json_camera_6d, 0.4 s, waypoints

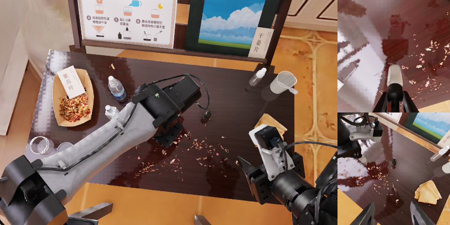R 177 90 546, -32 -39 86, 88 -47 11, 53. L -24 51 700, -1 25 97, 80 59 -14, 22. Camera 760, 0 -25 -97
{"right": {"position": [0.177, 0.090, 0.546], "rotation": [-0.357, -0.791, -0.497, 0.877, -0.467, 0.114], "gripper": 0.053}, "left": {"position": [-0.024, 0.051, 0.700], "rotation": [0.603, -0.771, 0.204, 0.797, 0.587, -0.138], "gripper": 0.022}}

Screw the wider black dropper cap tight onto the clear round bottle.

{"right": {"position": [0.171, 0.092, 0.546], "rotation": [-0.363, -0.780, -0.510, 0.861, -0.490, 0.138], "gripper": 0.054}, "left": {"position": [-0.022, 0.053, 0.707], "rotation": [0.596, -0.777, 0.201, 0.803, 0.578, -0.144], "gripper": 0.016}}
